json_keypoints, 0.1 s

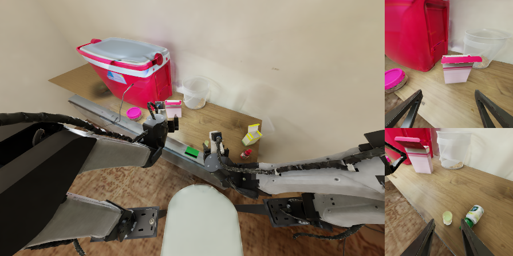R 263 -9 64, 90 16 -40, 18 -98 0, 46. L 405 195 108, 96 -4 -27, -5 -100 -2, 93. Camera 38 92 511, 58 -5 -81, -5 -100 3
{"right": {"points": [154.5, -28.5, 112.3, 256.9, 23.5, 64.2, 268.6, -41.3, 64.4]}, "left": {"points": [289.4, 199.2, 140.7, 402.1, 138.3, 106.7, 407.3, 251.0, 109.0]}}

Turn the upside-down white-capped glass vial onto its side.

{"right": {"points": [154.6, -28.6, 112.2, 257.1, 22.7, 64.2, 268.6, -40.3, 64.3]}}
